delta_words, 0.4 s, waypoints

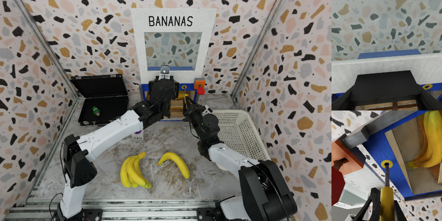R 104 507 486, -35 -14 93, -43 90 -2, 19. L 1 439 532, 5 14 99, 100 1 -5, 82. Camera 795, 1 77 64, 100 -1 0

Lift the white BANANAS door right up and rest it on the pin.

R left 1 away 8 tipaway 0 close 19 L right 0 close 41
